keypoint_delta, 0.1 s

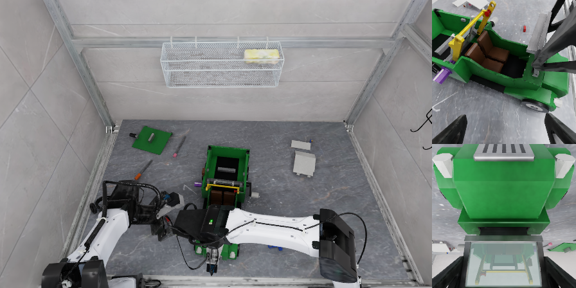R 4 768 300, 6 87 49, -99 0 13, 86. L -119 775 333, 79 57 22, 26 1 -97, 89. Camera 899, 0 78 63, 100 0 0

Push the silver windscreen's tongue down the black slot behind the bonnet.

R499517499465499502546502492 L500500500501500496499500505
